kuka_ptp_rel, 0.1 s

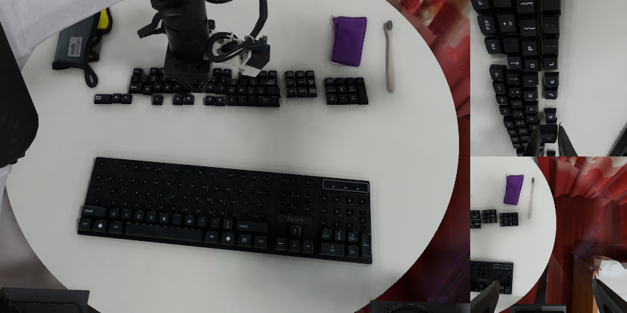R joints -13 79 98 -84 -7 -10, 280 -354 295, 45 2 -89, -1 -100 -3, 92. L joints -33 132 115 -74 0 59, 379 71 57, 0 1 -100, -100 2 0, 17. Camera 26 -13 535, 42 3 -91, 3 -100 -2

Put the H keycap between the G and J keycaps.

L: PTP_REL {A1 0.03, A2 0.12, A3 -0.17, A4 0.16, A5 0.00, A6 0.09}
L: GRIP(13.3)
